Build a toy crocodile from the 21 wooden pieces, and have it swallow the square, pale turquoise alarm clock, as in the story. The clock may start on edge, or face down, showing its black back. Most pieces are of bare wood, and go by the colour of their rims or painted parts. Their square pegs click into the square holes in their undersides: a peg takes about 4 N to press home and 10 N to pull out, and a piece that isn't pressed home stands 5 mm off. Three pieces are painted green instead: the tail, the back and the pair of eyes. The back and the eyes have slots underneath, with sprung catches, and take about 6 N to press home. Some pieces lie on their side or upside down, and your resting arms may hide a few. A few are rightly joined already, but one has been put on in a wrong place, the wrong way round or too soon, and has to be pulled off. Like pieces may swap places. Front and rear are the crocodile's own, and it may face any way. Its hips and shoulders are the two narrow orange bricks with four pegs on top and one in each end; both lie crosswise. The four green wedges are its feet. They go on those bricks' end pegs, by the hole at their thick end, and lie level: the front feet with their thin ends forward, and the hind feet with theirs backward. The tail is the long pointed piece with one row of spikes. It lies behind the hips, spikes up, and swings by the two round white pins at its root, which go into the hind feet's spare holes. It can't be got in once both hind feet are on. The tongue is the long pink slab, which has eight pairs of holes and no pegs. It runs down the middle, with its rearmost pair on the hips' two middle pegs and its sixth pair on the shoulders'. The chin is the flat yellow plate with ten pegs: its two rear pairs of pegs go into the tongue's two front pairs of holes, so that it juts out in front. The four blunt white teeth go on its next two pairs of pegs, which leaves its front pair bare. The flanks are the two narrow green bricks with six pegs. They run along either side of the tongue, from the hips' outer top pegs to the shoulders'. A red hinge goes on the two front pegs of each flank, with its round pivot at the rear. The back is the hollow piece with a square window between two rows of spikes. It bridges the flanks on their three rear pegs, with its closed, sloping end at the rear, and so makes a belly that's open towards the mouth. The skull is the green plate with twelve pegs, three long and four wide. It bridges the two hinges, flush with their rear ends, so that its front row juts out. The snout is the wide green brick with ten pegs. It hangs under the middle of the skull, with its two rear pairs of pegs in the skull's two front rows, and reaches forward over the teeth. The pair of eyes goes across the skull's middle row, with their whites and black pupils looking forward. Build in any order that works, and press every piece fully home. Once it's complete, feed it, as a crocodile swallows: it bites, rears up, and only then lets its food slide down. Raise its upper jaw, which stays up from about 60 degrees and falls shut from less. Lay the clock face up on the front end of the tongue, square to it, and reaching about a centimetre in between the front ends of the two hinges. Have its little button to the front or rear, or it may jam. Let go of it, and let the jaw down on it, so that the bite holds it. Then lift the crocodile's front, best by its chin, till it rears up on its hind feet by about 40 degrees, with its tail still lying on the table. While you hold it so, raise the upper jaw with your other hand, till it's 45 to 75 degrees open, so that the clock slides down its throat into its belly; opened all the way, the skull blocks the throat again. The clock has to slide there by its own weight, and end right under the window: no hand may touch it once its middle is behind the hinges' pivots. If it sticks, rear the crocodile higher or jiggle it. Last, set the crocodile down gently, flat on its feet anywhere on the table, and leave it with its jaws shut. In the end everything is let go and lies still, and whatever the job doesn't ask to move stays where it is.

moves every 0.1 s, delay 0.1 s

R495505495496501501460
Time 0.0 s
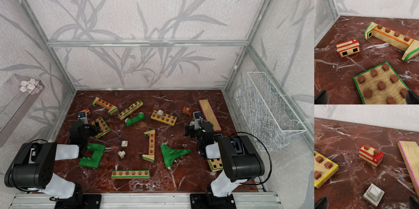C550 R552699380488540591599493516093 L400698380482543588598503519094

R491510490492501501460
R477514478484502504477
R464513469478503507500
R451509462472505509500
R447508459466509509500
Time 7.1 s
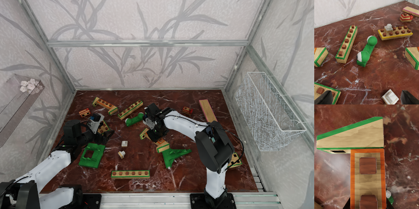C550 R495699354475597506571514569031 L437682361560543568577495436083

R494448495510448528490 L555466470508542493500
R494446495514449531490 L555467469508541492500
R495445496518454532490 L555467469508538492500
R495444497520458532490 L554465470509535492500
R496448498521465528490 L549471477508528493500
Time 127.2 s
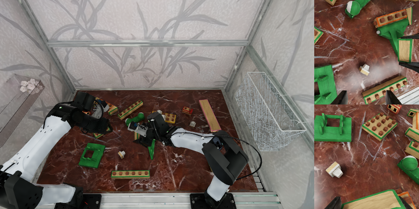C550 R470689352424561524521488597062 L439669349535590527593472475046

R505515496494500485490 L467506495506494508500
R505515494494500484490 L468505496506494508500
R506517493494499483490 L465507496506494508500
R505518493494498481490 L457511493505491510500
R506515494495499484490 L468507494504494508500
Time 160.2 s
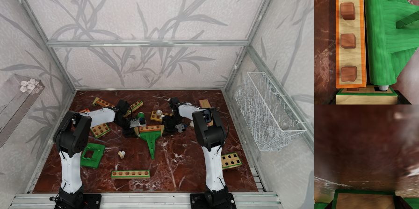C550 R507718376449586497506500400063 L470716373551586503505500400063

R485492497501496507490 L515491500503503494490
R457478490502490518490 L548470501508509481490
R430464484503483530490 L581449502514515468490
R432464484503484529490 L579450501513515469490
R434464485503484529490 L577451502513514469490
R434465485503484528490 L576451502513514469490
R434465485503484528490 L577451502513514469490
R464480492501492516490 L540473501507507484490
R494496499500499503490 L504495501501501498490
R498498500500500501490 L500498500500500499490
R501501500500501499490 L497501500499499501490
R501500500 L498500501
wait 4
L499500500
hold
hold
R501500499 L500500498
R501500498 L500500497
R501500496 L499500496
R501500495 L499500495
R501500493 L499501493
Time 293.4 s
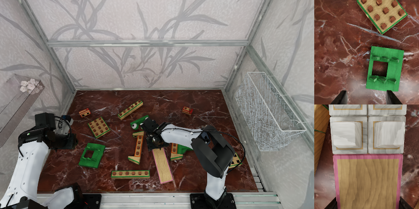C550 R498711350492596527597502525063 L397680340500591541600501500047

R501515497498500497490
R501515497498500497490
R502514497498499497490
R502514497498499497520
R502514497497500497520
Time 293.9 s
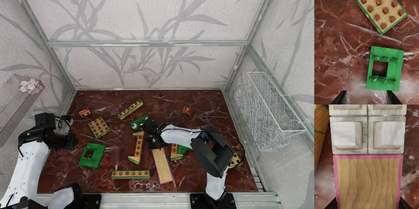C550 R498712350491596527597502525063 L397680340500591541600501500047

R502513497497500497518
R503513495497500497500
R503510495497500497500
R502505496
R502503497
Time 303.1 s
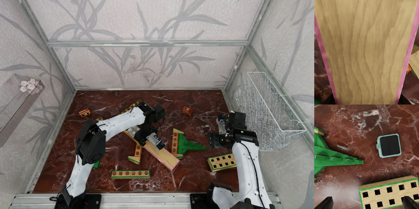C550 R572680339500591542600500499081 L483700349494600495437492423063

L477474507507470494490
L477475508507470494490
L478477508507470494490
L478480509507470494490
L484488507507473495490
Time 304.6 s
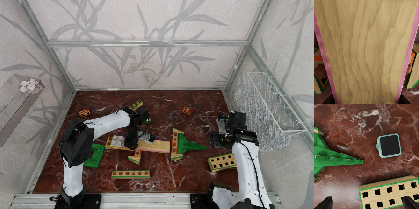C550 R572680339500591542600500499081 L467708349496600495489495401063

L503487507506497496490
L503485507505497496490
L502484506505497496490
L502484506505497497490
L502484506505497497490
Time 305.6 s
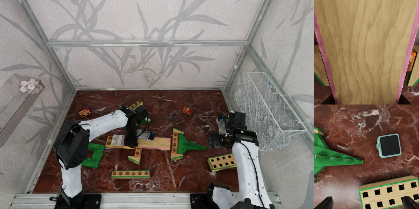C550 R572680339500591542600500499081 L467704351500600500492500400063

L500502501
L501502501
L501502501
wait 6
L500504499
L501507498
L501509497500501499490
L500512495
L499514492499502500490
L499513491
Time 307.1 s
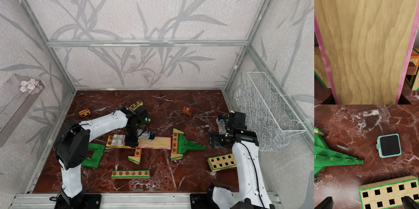C550 R572680339500591542600500499081 L468706351501600502493502400063

L500509493
L500506495
L501504495
L500504494
L499504493
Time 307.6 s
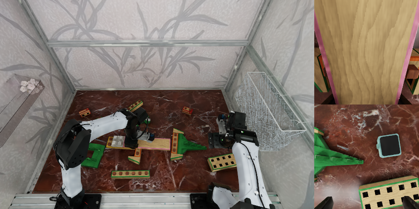C550 R572680339500591542600500499081 L468708351501600502493502400063

L499504493
L499503494
L500501496
L501500497
L501499498
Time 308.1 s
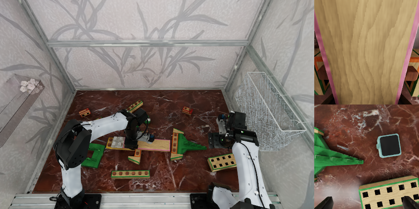C550 R572680339500591542600500499081 L467709350500600501492501400063

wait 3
L501498500
L502498500499501500490
L501498500
L501498501
L501498501
L501498501
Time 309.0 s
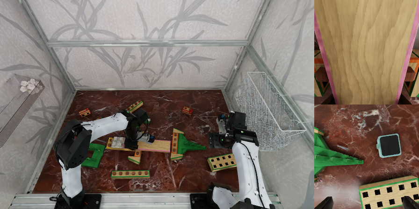C550 R572680339500591542600500499081 L467709349500600500491500400063

L501498501
L501498502
L501499502
hold
hold
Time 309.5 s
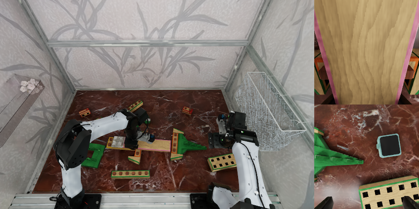C550 R572680339500591542600500499081 L468708350501600500490500400063

L499503499
L499503500
L500502500
L500503500
L500502500
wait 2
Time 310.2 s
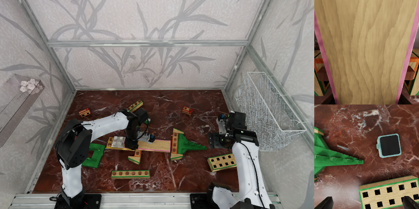C550 R572680339500591542600500499081 L468708350500600500490500400063

hold
L500501500
L499503501501499500490
L499504501
L499506501
L498507501501498500490
L497509500
L497509500
L497508500
L497506500
L497506500
L497506499
L497506499
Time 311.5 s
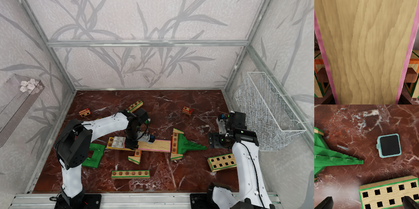C550 R572680339500591542600500499081 L468709350501600500490500400063

L497505499
L497503500
L498501500
hold
hold
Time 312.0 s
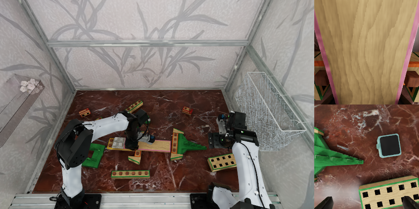C550 R572680339500591542600500499081 L468711350501600501491501400063

L495507496498500503490
L491514493496500505490
L484525487493500509490
L478536481490501512490
L478535481490501512490
L479531481490501512490
L479530481491501511490
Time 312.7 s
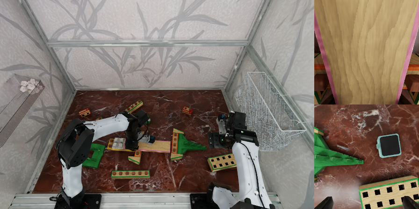C550 R572680339500591542600500499081 L468712350501600500492500400063

L479530481491501511490
L487514488494500507490
L496498496498500502490
L498493498499500501490
L500489500500500500490
L500489500
L500489500
L500489501
L499489501
L500490501
L501490502
L503492503
L502494504
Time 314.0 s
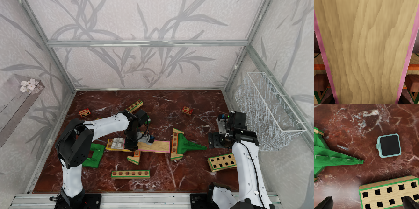C550 R572680339500591542600500499081 L467711349499600499492499400063

L502495503
L502496502
L502496501
L501497501
L501497501
L501497501
L501497501
hold
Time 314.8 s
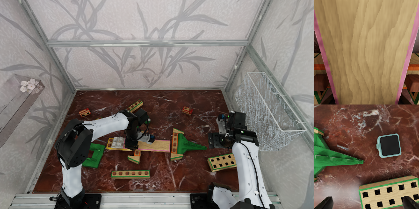C550 R572680339500591542600500499081 L467710350500600500492500400063

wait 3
L500505500
L500509500
L499512500
L498516498
L497516496498500502520
L497513496498500502520
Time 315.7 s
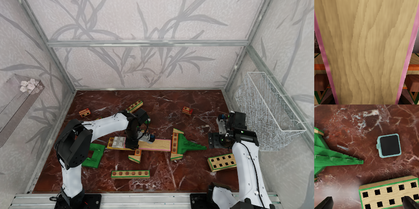C550 R572680339500591542600500499081 L468710351501600502492502400063

L496512496498500502518
L496512495497500502500
L496512495497500502500
L495512495497500503500
L496506494497500503500
L495499495497500503500
L495496494497500503500
L495493494497500503500
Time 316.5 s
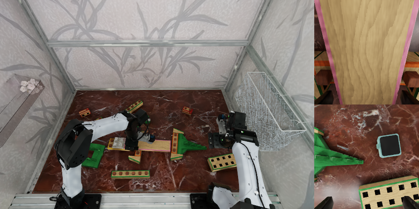C550 R572680339500591542600500499081 L468710351501600502492502400081

L497485496497500502500
L499477497
L513470498499500497500
L525467496499500494500
L538472493499500490500
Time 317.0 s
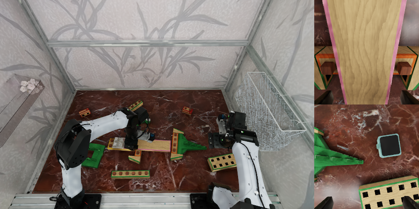C550 R572680339500591542600500499081 L469705351500600501492501400081

L545478490498499488500
L544486489496499488500
L544489491496498489500
L543493493495498490500
L539499493495498492500
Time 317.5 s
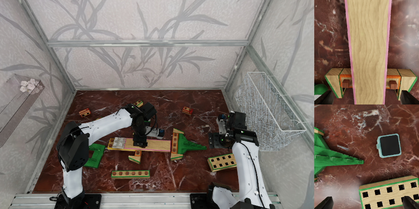C550 R572680339500591542600500499081 L484695349515599504491505401081

L530504493494499495500
L525508494494499496500
L523510496495499496500
L521511496495499497500
L520511496496499497500
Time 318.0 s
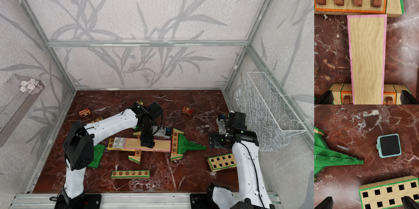C550 R572680339500591542600500499081 L493694348521598501491503400081

L520510497496499497500
L519509498497499497500
L519509499497500497500
L519509499497500497500
L517509498497500497500
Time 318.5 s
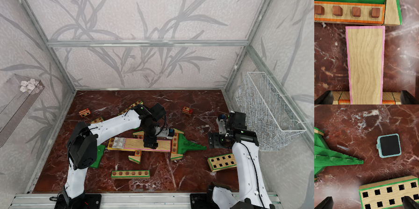C550 R572680339500591542600500499081 L497695347523597500491502400081

L514509498497500497500
L511508498497499498500
L510508499497499498500
L509509498497499499500
L509509498
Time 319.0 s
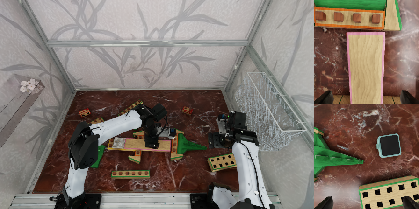C550 R572680339500591542600500499081 L499696347524597500492502400081

L507508498
L505504499
L503499500
L502498501
hold
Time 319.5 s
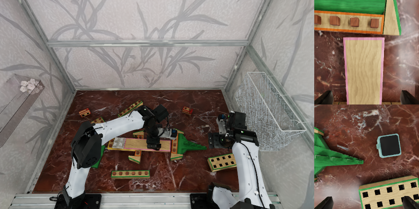C550 R572680339500591542600500499081 L501698347525597498492499400081

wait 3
L500505500
L501509501
L504517502500501499500
L506523502
L505528501
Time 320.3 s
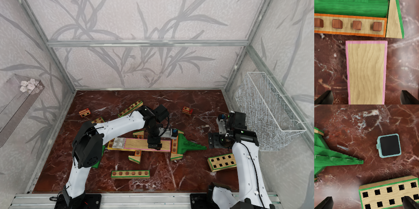C550 R572680339500591542600500499081 L502699347526597498492500400081

L504531499
L502528498
L502523498
L501516498
L500513498
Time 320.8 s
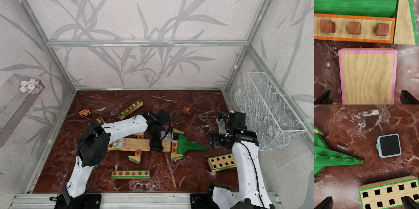C550 R572680339500591542600500499081 L504708348527596498492500400081

L499510498
L497510497
L496509497
L495508496
L495508496
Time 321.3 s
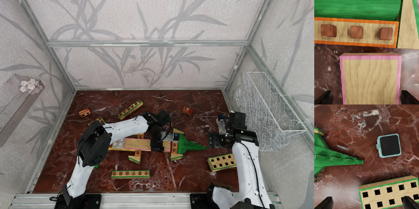C550 R572680339500591542600500499081 L506709348528596499491501400081

L495508496
L496506496498500501460
L498502498499500500460
L497498498499500501460
L496495497499499501460
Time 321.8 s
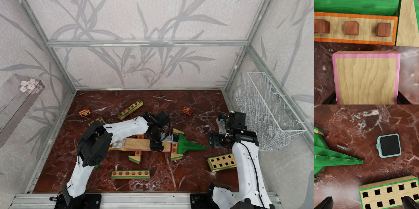C550 R572680339500591542600500499081 L505711348527596498491500400063

L498486498498500503460
L499478500498501504460
L510474507499502503490
L515474512502503503490
L515478513503503502490
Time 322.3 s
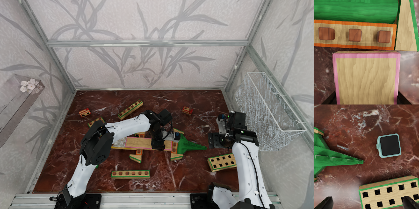C550 R572680339500591542600500499081 L508708349526596495491498400063

L510484510503504503490
L504487507502504505490
L499487506502503505490
L498489505503503504490
L496491504503503504490
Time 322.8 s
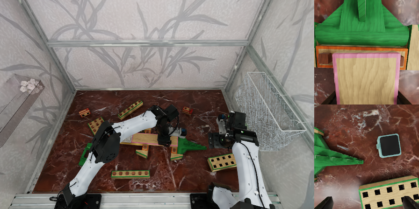C550 R572680339500591542600500499081 L515706353527596495489498401063

L497493505503503504490
L499494507504503503490
L500494507504503503490
L499493506504502503490
L498490506504502502490
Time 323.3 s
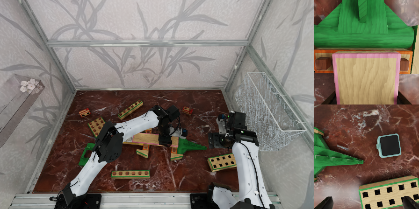C550 R572680339500591542600500499081 L516709354525597494488497401063

L496490504504502503490
L495490504504502503490
L494490504504502503490
L494490503504502503490
L494490503504502503490
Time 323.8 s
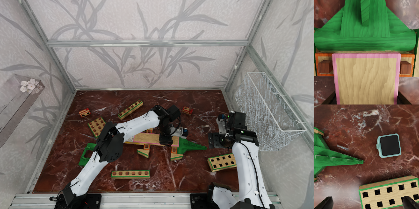C550 R572680339500591542600500499081 L517709354525597494487498401063

L495490503503501502490
L497491503503501501490
L498492503
L499493502
L500493501
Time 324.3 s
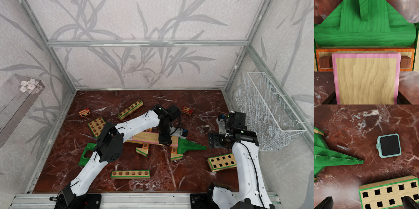C550 R572680339500591542600500499081 L515708354522597496485499401063

L501493501
L501493501
L501493501
L501494501
L501494501
L501494501
L501494501
L500497500
hold
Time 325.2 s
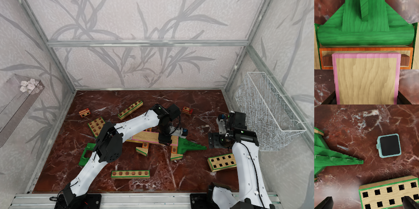C550 R572680339500591542600500499081 L515706354523597497485500401063

L500502500
L499504499
L499503499
L499504500
L499503500
L499503500
L499503500
L500503500
hold
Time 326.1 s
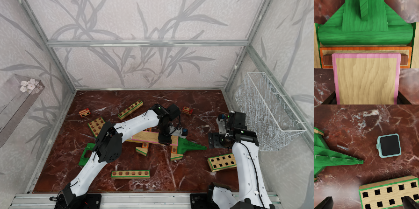C550 R572680339500591542600500499081 L515706354523597497485500401063

hold
L500504502
L500507503
L500509503499500500490
L500509502
L500509501
L499509500
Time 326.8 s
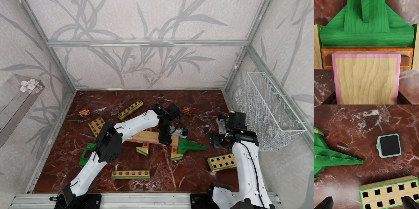C550 R572680339500591542600500499081 L516706355524597497485501401063

L499509500
L499509500
L499509500
L499509500
L499509500
L499508500
L499508500
L499506500
L500502500
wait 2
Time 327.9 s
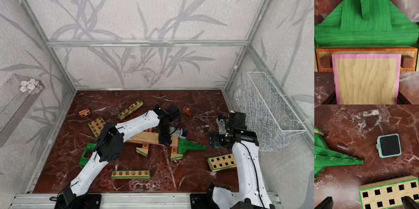C550 R572680339500591542600500499081 L515708355523597496485500401063

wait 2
L500498501499501500490
L500498501
L501497502
L500497501
L499497500
L499498500
hold
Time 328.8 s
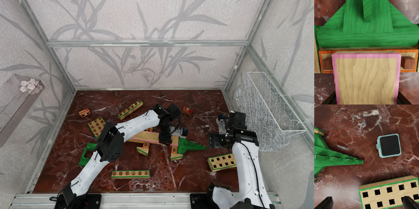C550 R572680339500591542600500499081 L516708355524597496484499401063

hold
hold
hold
hold
hold
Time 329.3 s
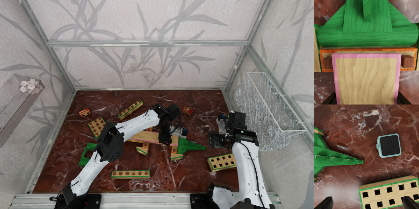C550 R572680339500591542600500499081 L515708355523597495484499401063

L500500498
L499498497500499501490
L499498497
L499498497
L499498498
L500498498
L500498498
L500498498
L499498499
L499498500
L499498500
L499498500
L499498499
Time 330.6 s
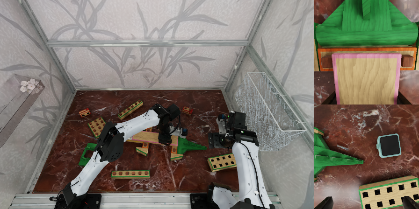C550 R572680339500591542600500499081 L515708355523597495485498401063

L499498499
hold
L500498500
L500497500
L500497500
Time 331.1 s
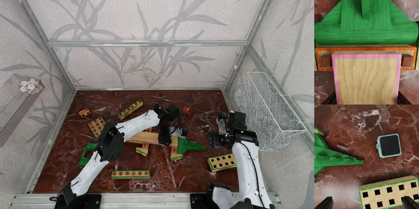C550 R572680339500591542600500499081 L515708355522597495485498401063

L500497500
L501496501
L501496501
L501496501
L501497501
L501499501
L501501501
L502503501501501500490
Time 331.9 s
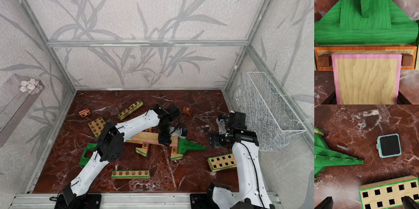C550 R572680339500591542600500499081 L515708355522597494485498401063

L502504502
L503505502
L503505502
L503505502
L503505501
L503505501
L502505501
L502505501
L502505501
L502505500
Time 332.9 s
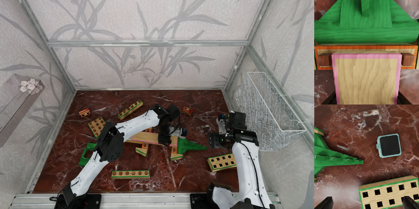C550 R572680339500591542600500499081 L514709355522597495485498401063

L501505500
L501505500
L501505499
L500505499
L500505500
L500503499
L500501499
L501500499
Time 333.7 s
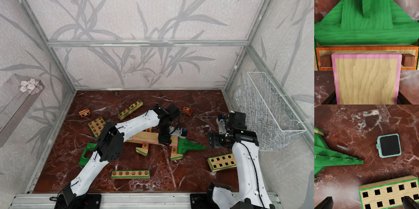C550 R572680339500591542600500499081 L515709355522597495485499401063

L503499498501500500490
L503500498
L502500498
hold
hold
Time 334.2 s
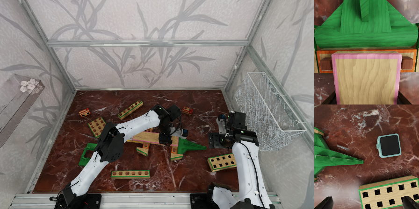C550 R572680339500591542600500499081 L516708355522597496484500401063

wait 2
L497500502498499501490
L496499503497498501490
L497499503
L496501501
L495503499
L496503500
